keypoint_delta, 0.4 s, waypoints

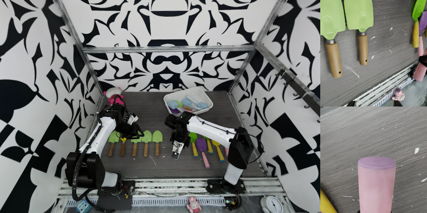R 106 765 307, -3 98 -17, -93 3 37, 22. L -117 712 354, 64 77 0, 77 -64 1, 37. Camera 884, 0 78 63, 100 0 0

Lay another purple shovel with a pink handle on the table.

R504577471490496489529496467 L500500500503497500496503500
